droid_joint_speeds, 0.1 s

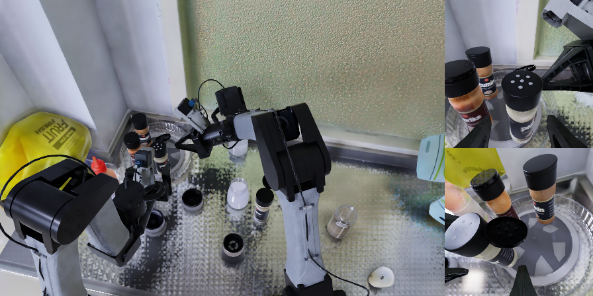R joints 14 122 76 -8 -56 -30, 424 15 76, 12 88 -46, 91 -28 -30, 0. L joints -30 111 17 83 -17 -3, 361 74 85, 96 -23 -17, -23 -97 0, 62. Camera -139 -46 805, 60 -6 -80, -10 -100 0

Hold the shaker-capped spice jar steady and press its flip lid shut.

[0.04, 0.05, 0.05, 0.03, 0.03, 0.06, 1.00, 0.02, 0.13, 0.12, 0.03, 0.02, 0.00, 0.32]
